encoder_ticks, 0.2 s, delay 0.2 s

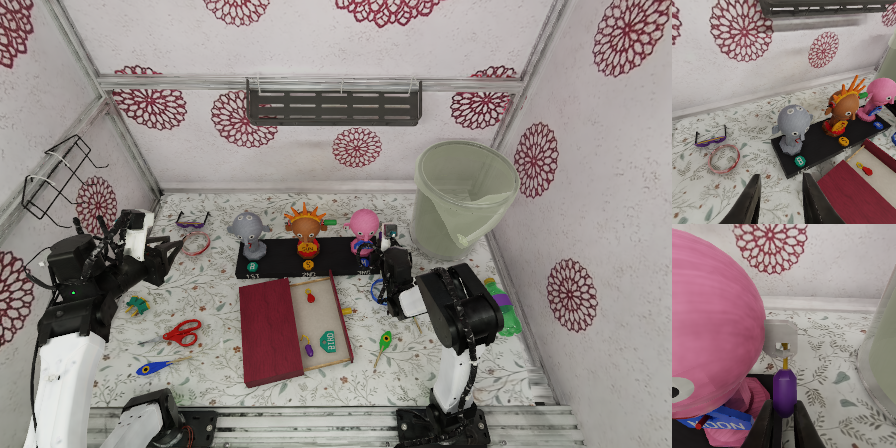R joints 16 108 37 54 11 4, 454 -205 95, 96 8 -27, 8 -100 -1, 15. L joints 15 51 52 -27 35 14, 298 285 304, 86 -37 -34, -39 -92 1, 29. Camera -134 -58 887, 64 -1 -77, -1 -100 1
2232,3281,2463,2661,2174,2098,15,2221,2624,2640,1743,2451,2211,29

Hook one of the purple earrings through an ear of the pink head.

2239,3279,2446,2688,2176,2145,0,2221,2624,2640,1743,2451,2211,30
